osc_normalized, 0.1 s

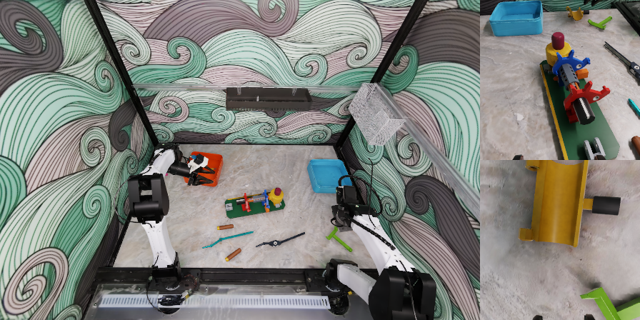R 217 -384 90, 30 -37 -88, -95 -14 -27, 27. L 356 177 195, -4 -93 -36, -100 5 -3, 46. Camera -135 54 887, 65 0 -76, 1 -100 1

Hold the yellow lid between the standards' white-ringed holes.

[-0.025, -0.020, -0.022, -0.004, -0.016, -0.034, 0.44, 0.000, 0.000, 0.000, 0.000, 0.000, 0.000, 0.04]
